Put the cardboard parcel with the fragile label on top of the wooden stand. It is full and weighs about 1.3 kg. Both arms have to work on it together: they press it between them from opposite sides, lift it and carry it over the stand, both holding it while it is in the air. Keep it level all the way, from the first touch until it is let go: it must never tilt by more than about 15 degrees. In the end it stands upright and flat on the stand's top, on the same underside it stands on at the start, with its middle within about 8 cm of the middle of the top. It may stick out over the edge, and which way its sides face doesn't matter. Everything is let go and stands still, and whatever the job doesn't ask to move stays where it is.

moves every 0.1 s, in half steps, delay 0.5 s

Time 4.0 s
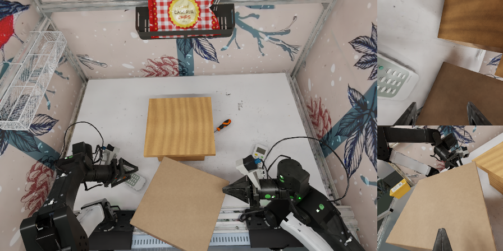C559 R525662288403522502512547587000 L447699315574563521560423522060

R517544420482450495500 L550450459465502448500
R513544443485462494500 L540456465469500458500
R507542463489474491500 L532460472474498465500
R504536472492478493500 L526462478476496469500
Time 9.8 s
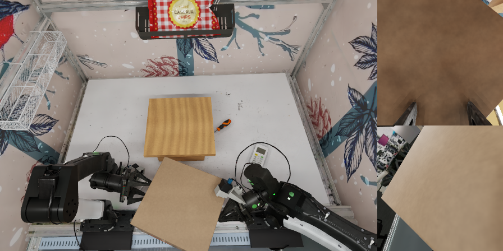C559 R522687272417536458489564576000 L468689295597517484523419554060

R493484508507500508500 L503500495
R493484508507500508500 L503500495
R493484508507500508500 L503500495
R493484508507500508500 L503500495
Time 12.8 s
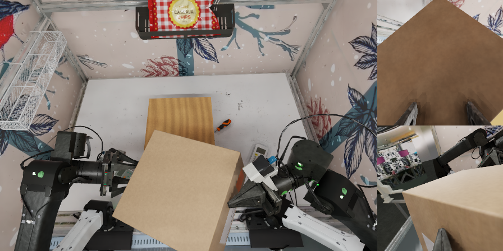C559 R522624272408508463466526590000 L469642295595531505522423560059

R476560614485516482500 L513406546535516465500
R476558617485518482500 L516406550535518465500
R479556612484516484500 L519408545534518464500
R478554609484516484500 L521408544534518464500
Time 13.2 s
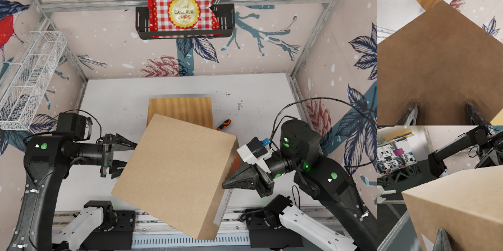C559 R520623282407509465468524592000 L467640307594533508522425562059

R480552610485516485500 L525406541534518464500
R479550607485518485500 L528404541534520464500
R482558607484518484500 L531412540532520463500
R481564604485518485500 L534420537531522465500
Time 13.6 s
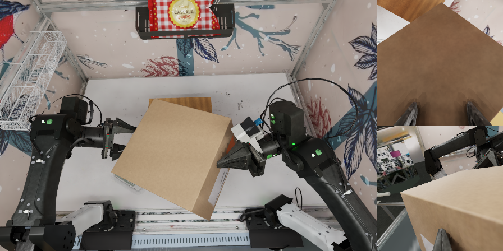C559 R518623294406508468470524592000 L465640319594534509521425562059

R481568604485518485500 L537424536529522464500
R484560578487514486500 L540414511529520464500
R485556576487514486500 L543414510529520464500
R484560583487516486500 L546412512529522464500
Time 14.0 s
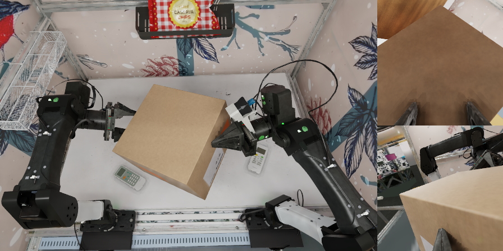C559 R515624310404508472475525593000 L463641336593534510521424562059

R482556591489516487500 L553416527525524463500
R482566595487516486500 L555428533521522466500
R482572591485516485500 L557436529518520467500
R481568572486514483500 L560432515517520468500
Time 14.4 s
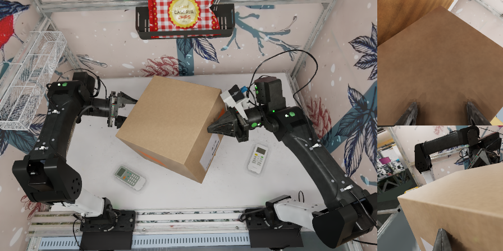C559 R514628322403508476479529594000 L462645348593535509522424561059

R482572561483512481500 L555434517519518474500
R484574553478510478500 L553440520519514478500
R488580542470512476500 L542452514518512485500
R492586527466512474500 L535464508515508490500
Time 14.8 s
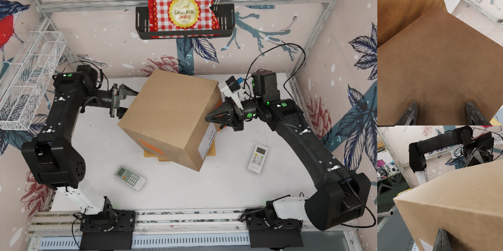C559 R513633336402508482485531594000 L460650361593536510523423560059

R494586506460510473500 L528472499510508494500
R496586491455508473500 L519482499508506498500
R498584487454506475500 L512488502509504500500
R497582485454506477500 L506494506508502502500
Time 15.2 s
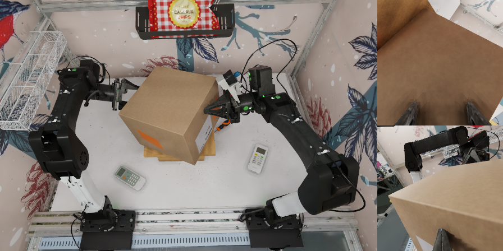C559 R513636344402508484488532594000 L460652370592537512523422558059

R498578483455504478500 L505494507508502502500
R496574482457502479500 L504496509508502502500
R510564485460506482500 L492486514514498503500
R526548487464510487500 L483474518517496502500
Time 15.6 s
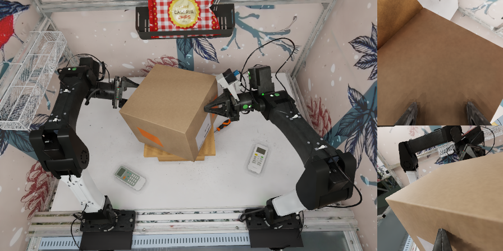C559 R513638347401511487491534593000 L459652372592538514524421557059

R540526486470512492540 L472460521524492502517
R549510477471512498540 L460448526529490502517
R548498463474510502540 L451446526530488503527
R550498459471510502540 L450440525532486504518
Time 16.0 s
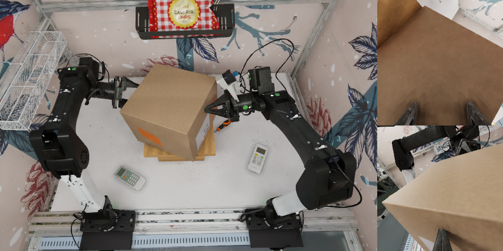C559 R514641348402514490496538592000 L459653372591539514525422557059

R531514456467504502540 L466450516528492504510
R513532457460498503537 L481458510523496504500
R499544456455492503520 L490460506523498504500
R496548457453492502508 L491466504521498503500
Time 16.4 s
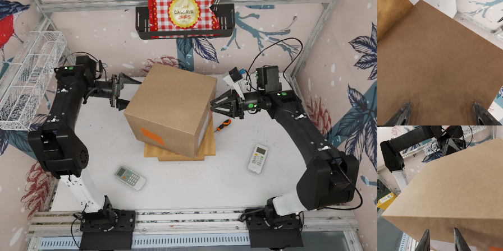C559 R519640352401516500506536593035 L456651374590539518524420555078

R497550455452492501500 L491468504520498502500
R497550455452492501500 L491468504519498503500
R498546458453492502500 L494472503517498502500
R498536462461494501500 L495478504512498502500
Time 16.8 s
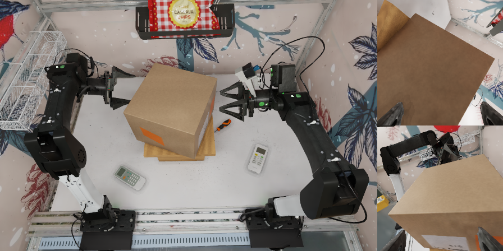C559 R525635352401515508512529595088 L452648376589539523522418552092

R499524470468496500500 L498486504509498500500
R499514477473496499500 L497496505
R499508481479498497500 L498502504
R499506486483498498500 L499506502
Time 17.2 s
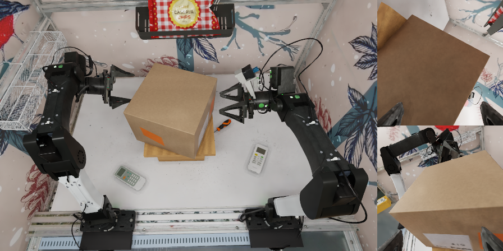C559 R525637351401515506511534594092 L451646376589538525522416549092

R499502493492500498500 L501506498
L501506498
L501506498
R501496503 L501506498
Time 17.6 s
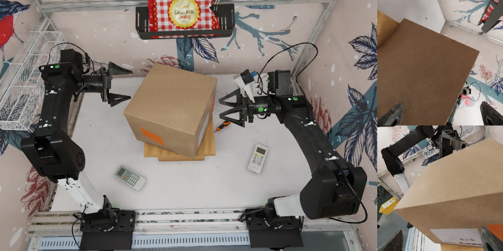C559 R525640348401514502509543590092 L451643376589537528523413543092

L501504498
hold
hold
hold
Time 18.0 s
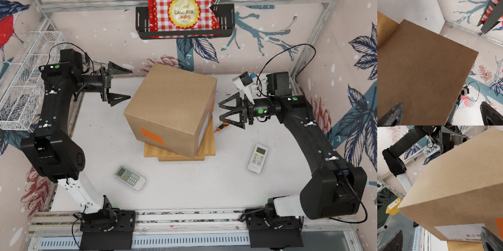C559 R525641347401515501508549587092 L450644376588537528523413544092

hold
hold
hold
hold
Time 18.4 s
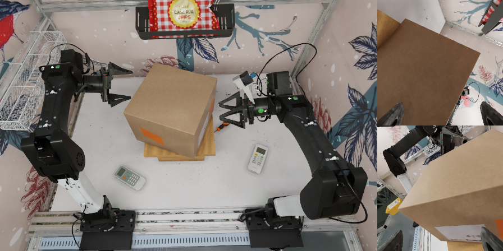C559 R525640347401515501508548587092 L450644376589537528522414545092

hold
hold
hold
hold
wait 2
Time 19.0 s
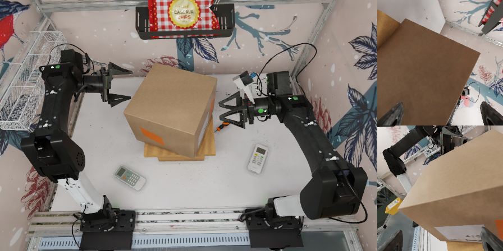C559 R525640347401515501508548587092 L450644376589537528522414545092

done
